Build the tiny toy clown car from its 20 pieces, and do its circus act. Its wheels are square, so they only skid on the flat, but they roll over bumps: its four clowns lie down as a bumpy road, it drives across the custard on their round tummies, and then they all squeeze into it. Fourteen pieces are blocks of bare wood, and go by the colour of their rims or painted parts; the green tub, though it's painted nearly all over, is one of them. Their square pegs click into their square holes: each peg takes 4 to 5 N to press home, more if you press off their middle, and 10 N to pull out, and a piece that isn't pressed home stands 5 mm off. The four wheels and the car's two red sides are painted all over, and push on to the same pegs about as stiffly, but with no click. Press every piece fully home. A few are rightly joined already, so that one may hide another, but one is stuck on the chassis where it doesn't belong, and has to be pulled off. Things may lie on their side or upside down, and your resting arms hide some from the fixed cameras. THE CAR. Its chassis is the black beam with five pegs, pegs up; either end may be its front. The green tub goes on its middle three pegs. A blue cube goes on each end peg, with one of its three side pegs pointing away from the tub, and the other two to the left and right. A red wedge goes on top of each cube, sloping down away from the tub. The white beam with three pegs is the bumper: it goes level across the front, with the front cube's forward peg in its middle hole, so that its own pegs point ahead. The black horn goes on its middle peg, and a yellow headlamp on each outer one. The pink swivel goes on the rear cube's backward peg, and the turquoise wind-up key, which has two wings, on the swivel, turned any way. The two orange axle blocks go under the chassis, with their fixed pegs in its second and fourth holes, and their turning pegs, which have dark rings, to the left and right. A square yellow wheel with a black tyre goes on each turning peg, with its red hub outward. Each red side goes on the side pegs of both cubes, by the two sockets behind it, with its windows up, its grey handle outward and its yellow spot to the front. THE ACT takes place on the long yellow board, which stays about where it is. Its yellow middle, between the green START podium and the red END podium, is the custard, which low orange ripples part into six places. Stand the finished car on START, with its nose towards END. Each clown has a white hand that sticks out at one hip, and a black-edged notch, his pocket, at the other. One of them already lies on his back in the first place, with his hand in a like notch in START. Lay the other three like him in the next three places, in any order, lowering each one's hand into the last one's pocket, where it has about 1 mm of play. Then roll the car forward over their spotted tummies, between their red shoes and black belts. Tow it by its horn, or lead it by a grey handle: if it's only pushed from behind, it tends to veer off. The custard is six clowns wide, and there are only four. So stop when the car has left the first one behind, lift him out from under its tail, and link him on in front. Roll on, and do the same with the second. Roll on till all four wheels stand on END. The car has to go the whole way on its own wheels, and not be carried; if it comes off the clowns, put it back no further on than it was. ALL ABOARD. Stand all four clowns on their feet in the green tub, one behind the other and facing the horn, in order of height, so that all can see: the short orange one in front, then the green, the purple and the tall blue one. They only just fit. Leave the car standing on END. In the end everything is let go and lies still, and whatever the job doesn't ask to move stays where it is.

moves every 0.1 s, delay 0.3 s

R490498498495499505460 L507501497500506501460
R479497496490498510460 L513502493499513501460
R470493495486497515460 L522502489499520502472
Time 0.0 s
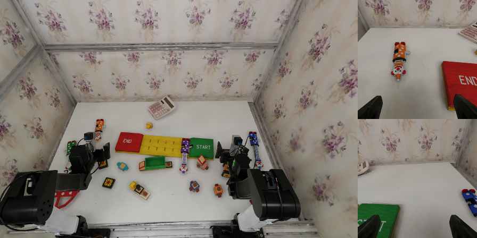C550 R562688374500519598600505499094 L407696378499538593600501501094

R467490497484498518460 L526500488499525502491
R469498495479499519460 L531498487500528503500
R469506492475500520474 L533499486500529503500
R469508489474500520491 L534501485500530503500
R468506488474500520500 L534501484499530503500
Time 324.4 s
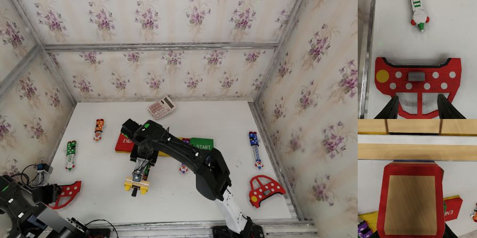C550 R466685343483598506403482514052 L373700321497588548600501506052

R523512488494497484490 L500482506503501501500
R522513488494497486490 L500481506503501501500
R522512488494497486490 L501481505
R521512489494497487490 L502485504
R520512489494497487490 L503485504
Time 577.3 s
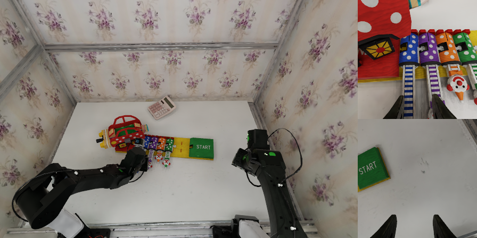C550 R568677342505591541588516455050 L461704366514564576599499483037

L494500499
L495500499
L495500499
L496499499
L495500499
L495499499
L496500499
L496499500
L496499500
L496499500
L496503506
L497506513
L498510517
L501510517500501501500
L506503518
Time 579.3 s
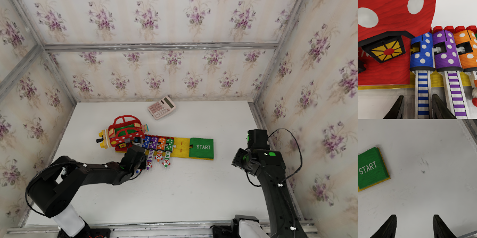C550 R568677342505591541588516455050 L457710371508565576599504486037

L507499511
L508499511
L507498510
L506498507
L506497505
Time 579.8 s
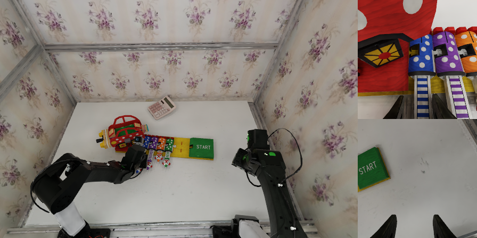C550 R568677342505591541588516455050 L457711373509564576599503486037

L506496505
L506496505
L506496505
L506496505
L506496505
L505496505
L508495505
L510494505
L510494505502501498500
L508493505503501498500
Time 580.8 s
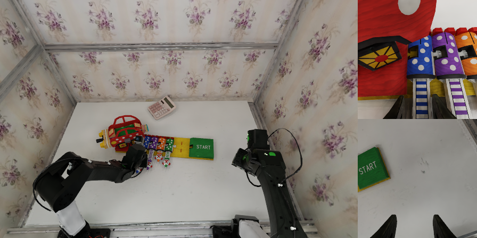C550 R568677342505591541588516455050 L457712374509565576599503485037

L507493506503500498500
L507492506503500497500
L507492506503500497500
L507492506504500497500
L507492505504501497500
L507492506504500497500
L507492506504500497500
L507492506504501497500
L507492506504500497500
L506492506504500497500
L504491506504500497500
L504491507504500497500
L504492506504500497500
L505491506504500497500
L504491506504500497500
L504491507504500497500
L504491506504500497500
L505492506504500497500
L505492506504500497500
L504491507504500497500
L504492506504500497500
L504492507504500497500
L505492507504500497500
L504492507504500497500
L504492507504500497500
L504492507504500497500
L504491507504500497500
L504492507504500497500
L504492507504500497500
L504491507504500497500
L504492507504500497463
L504492507504500497463
L503492506503499498479
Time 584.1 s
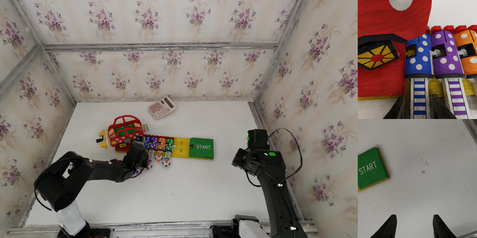C550 R568677342505591541588516455050 L458712374509566575599503485037

L502493505503499499478
L502493505503499499478
L501490503
L500487502501499500490
L499484501
L498482499500499501490
L498479498
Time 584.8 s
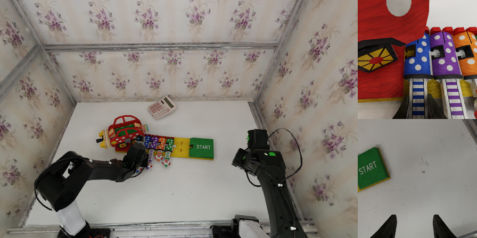C550 R568677342505591541588516455050 L459712374510565575599503484022

L497479497500500501490
L497483497
L497488497
L497492497
L498493498
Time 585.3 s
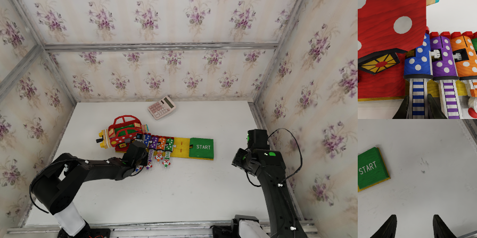C550 R568677342505591541588516455050 L459708374510566574599503484022

L498491499
L499491499
L499491499
L499491499
L499491499
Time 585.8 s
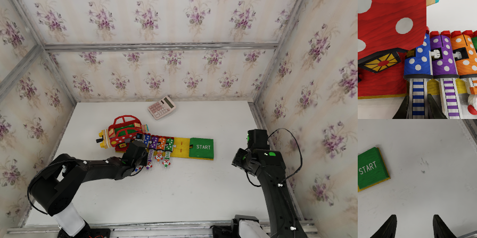C550 R568677342505591541588516455050 L458708373509567573599504484022

L499490500
L499490500
L499491500
L499490500
L499490500
L499490500
L499490500
L499490500
L499491500
L499494500
L499498500
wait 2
L506500496500501500490
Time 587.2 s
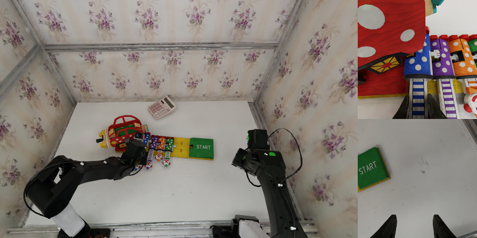C550 R568677342505591541588516455050 L458706373510566574599504484022

L514500493500504500490
L521500488500506500490
L527500485500508500490
L530500483500509500490
L530500482500509500490
L530499480500509500490
L530499479500509500490
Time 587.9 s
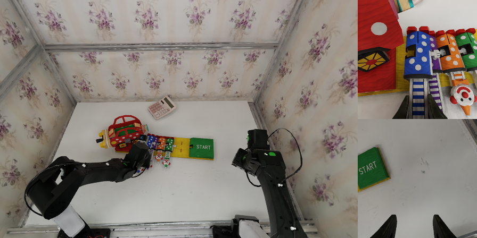C550 R568677342505591541588516455050 L464706370514567573597504478022

L523487481500506499490
L515475484
L507462484499497496490
L502456482496493493490
L494465481491488491490
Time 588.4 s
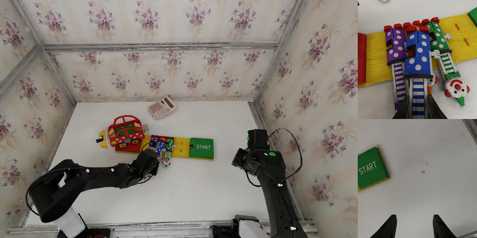C550 R568677342505591541588516455050 L475705361523567570594504465022

L486476480487484489490
L482486480483482488490
L482491478481482487490
L485489479481483485490
L485488480482483483490
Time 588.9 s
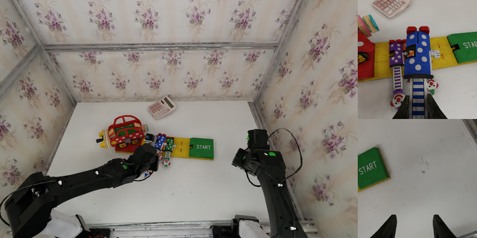C550 R568677342505591541588516455050 L476686356526567570596489475022

L485487480482483483490
L486488480482483483490
L488487481482483483490
L488487482482483482490
L488487483481483482490
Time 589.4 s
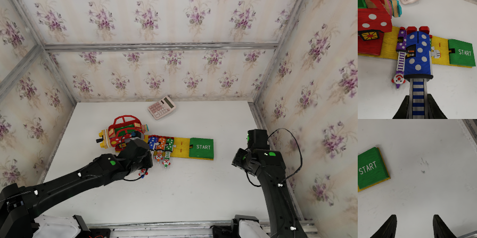C550 R568677342505591541588516455050 L471678351527573563595468496022

L489487484481483483490
L490486486481483483490
L490487488481484483490
L489487490481484483490
L490486491481484483490
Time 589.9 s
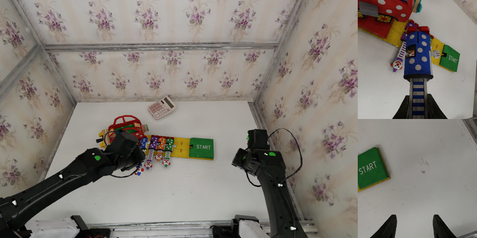C550 R568677342505591541588516455050 L466670347531577556583450523022

L492486492481484483490
L493485493481485483490
L492486495481485483490
L492487497480485483490
L493488500479485483490
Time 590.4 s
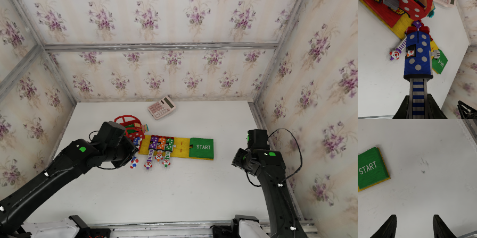C550 R568677342505591541588516455050 L460661347538579549561439551022

L495490502479485483490
L496491504478486483490
L496492504478486483490
L496490506478486483490
L497490507478486482490
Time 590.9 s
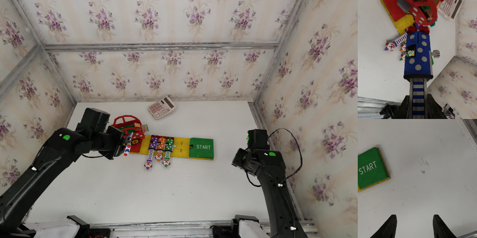C550 R568677342505591541588516455050 L455652350543578545537439570022

L497490507478486482490
L497490508477486481490
L497489509477486481490
L497489510477486481490
L498489512477486481490
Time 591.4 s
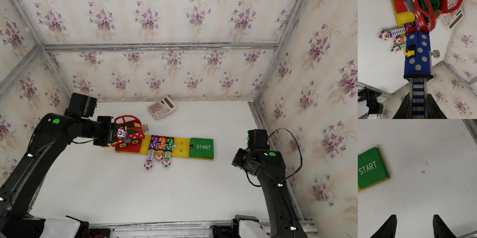C550 R568677342505591541588516455050 L449644357551576541507449586022

L498490514477486480490
L498494522479489482490
L499498529481491484490
L501502529484494487490
L503508527486497491490
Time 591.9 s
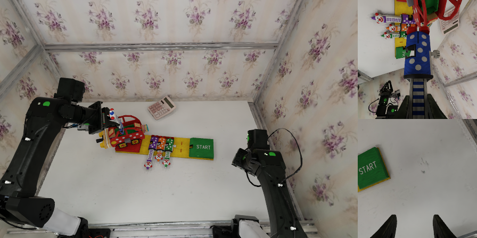C550 R568677342505591541588516455050 L445636364557572539483464592022

L504510523488499493490
L505511521490501494490
L504512514491501495490
L504514510491501496490
L504513508492501496490
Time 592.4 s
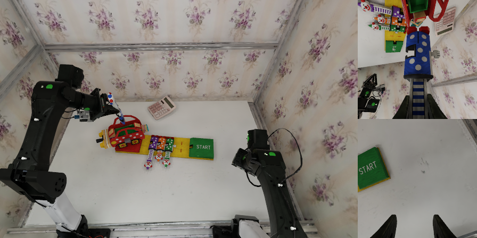C550 R568677342505591541588516455050 L443634379561570538472473592022

L505512509493501496490
L505514509493501496490
L505514507492501496490
L504514507492501496490
L504513507493501496490
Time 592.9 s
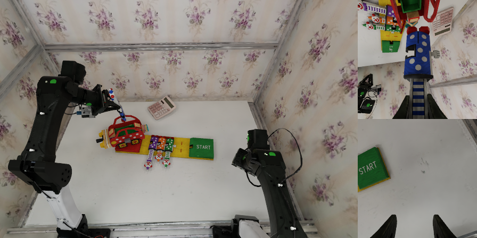C550 R568677342505591541588516455050 L443635383561570538472475593022

L504514507493501496490
L504514505493501496490
L505513504493502496490
L505512502493502496490
L505511501493502496490
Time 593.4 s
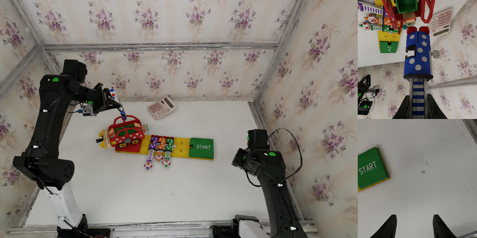C550 R568677342505591541588516455050 L443636386561570538472475593023

L505512499493502496490
L505512499493502496490
L505512500493502496490
L505512499493502496490
L505512500493502496490
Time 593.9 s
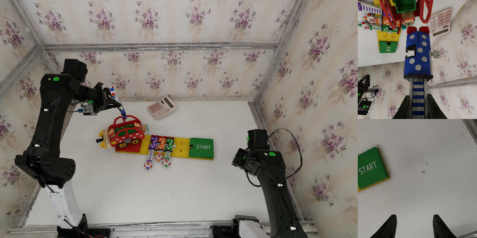C550 R568677342505591541588516455050 L443636387561570537472475593023

L505513500493502497490
L505513500493502497490
L505513500493502497490
L505513500493501497490
L505513500493501497490
L505513500493501497490
L505513500493501497490
L505513500493501497490
L505513500493501497490
L505512500494501497490
L504510500495501497490
L503506499496501498490
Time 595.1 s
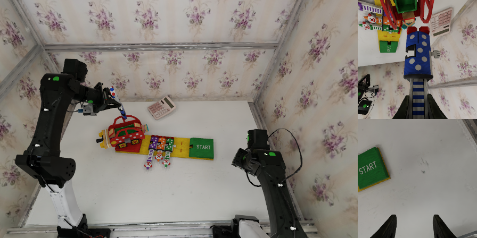C550 R568677342505591541588516455050 L443636387561570536472477593023

L503503499497501498490
L502503499
L502501499
L501498498
L501498499
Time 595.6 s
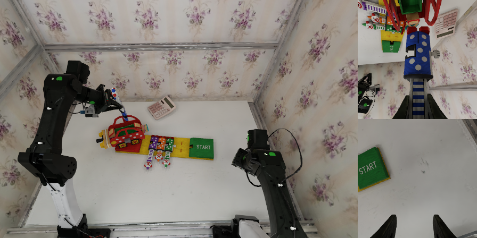C550 R568677342505591541588516455050 L444639387563571533472481594023

L501504500498500499490
L501510502497500499490
L501517504494500499490
L502523506493500499490
L502525507492500499490
L501526507491500498490
L502525507492500498490
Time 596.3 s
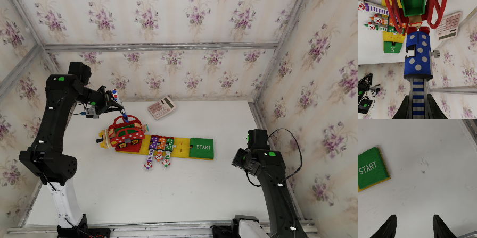C550 R568677342505591541588516455050 L444642387563572530472484595023

L502523506493500498490
L502517504494500498490
L503513505496500498490
L504511505497500498490
L504510505497500498490
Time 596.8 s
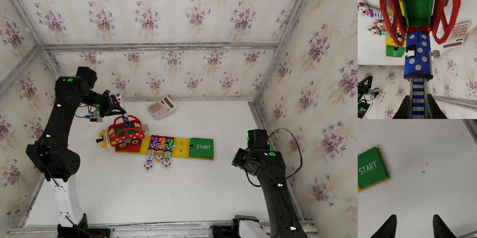C550 R568677342505591541588516455050 L444651389563574523473493596023

L505510504497501498490
L505512504497501498490
L505511504497501498490
L505507503
L504506502
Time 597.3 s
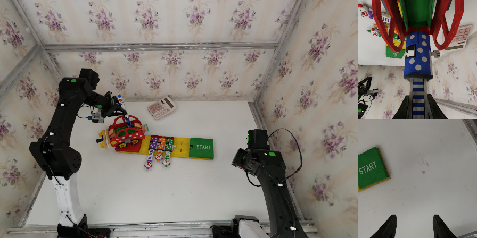C550 R568677342505591541588516455050 L445654391564574521473496596023

L504504501
L503503500
L503502500
L503502500
L503502499
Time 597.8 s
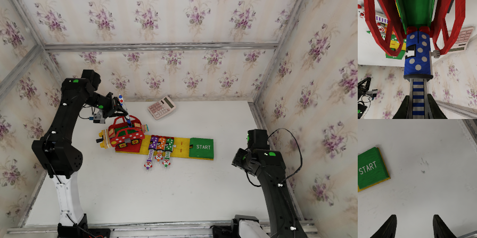C550 R568677342505591541588516455050 L445656392564574520473497596023

L503502499
L503502499
L503502499
L504502499
L503502500
L502502500
L502503500
L502502500
L502502500
L502502500
L502502500
L502502500
L502502500
L502502500
L502502500
L502502500
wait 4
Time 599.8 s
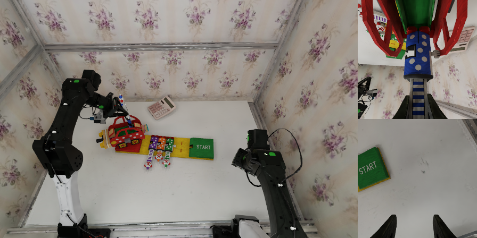C550 R568677342505591541588516455050 L445657392565574520473498596022

L502500499
L502502500
L502505500
L502507501498501500490
L501507501
L501505501
L501504500499501501490
L501504500
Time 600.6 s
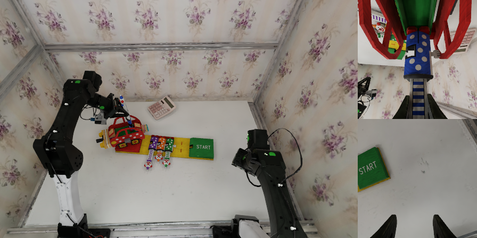C550 R568677342505591541588516455050 L445659393565574519473499596022

L501507500498501501490
L501507500
L501507500498501501490
L500504500
L500503499
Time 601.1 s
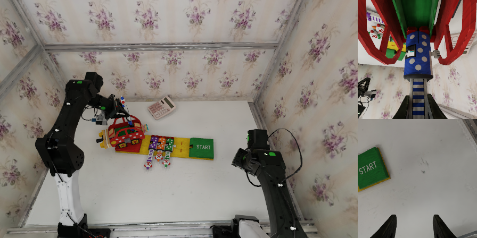C550 R568677342505591541588516455050 L446661394565574517473501596022

hold
L500498498
L502499498502499502490
L503501497504498503490
L503502496504498503490
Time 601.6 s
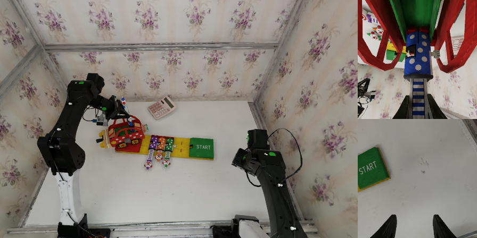C550 R568677342505591541588516455050 L446663394565574516473503596022

L502500497505497504490
L501502499504498503490
L501505499502498503490
L501504500502499503490
L501504500501499503490
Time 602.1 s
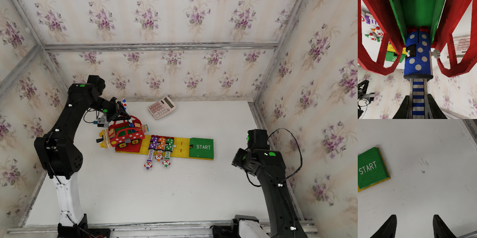C550 R568677342505591541588516455050 L446665393564574519472501596022

L501504500501499503490
L501504500501500503490
L501504500501500503490
L501504500501500503490
L501504500501500503490
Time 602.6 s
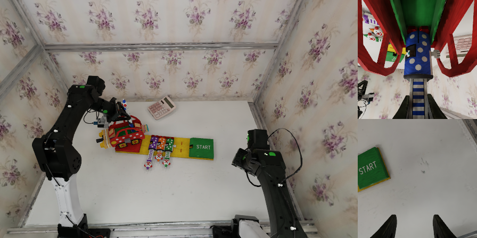C550 R568677342505591541588516455050 L447665393564574519471500596022

L501504500501500503490
L501504500501500503490
L500504500
L499504500
L499504500
L499504500
L499504501
L499504501
L499504501500500502514
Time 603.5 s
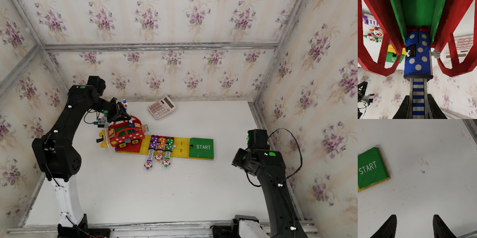C550 R568677342505591541588516455050 L447665393563575520471499596022

L499504501500500502514
L499504501500500502513
L497503500
L495504500
L496503500
L488493497
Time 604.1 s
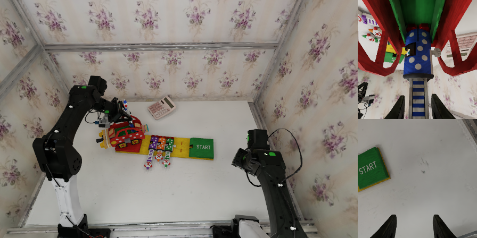C550 R568677342505591541588516455050 L448665393563575520472498596035

L479483494
L475475488502502505494
L471471484505504508494
L478478478507508514500
L485482474510511518500
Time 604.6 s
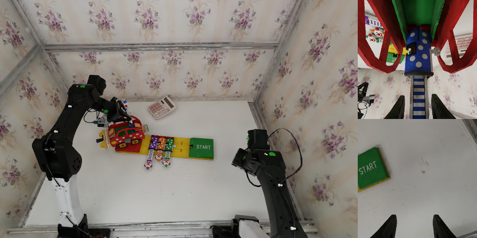C550 R568677342505591541588516455050 L445661393562575521472496596033

L487482473513512520500
L488477473516513521500
L488477473516513522500
L487480476516513522500
L486485478516512523500
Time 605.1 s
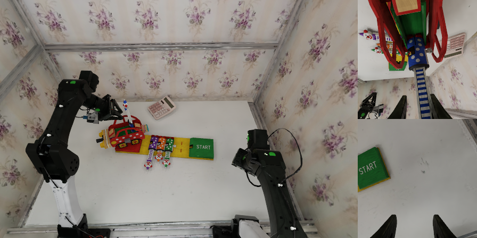C550 R568677342505591541588516455050 L440657388552582523482484597030

L485486480516512523500
L486484482518512523500
L486481485519513522500
L486481486519513522500
L486481488520512523500
